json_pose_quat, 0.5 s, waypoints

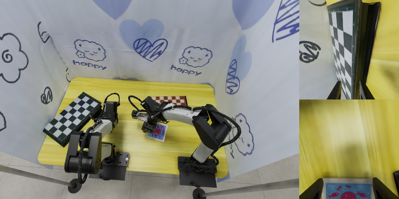R 191 52 45, 5 35 -94, 98 -21 -2, 75. L 215 366 74, 36 80 -48, -24 -42 -87, 27. Camera -185 24 889, 55 2 -83, 7 -100 2
{"right": {"position": [0.191, 0.052, 0.045], "rotation": [0.120, -0.766, -0.618, -0.132], "gripper": 0.075}, "left": {"position": [0.215, 0.366, 0.074], "rotation": [0.499, -0.838, 0.198, -0.095], "gripper": 0.027}}

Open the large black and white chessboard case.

{"right": {"position": [0.194, 0.055, 0.061], "rotation": [0.118, -0.764, -0.619, -0.137], "gripper": 0.074}, "left": {"position": [0.211, 0.370, 0.074], "rotation": [0.511, -0.835, 0.186, -0.082], "gripper": 0.028}}
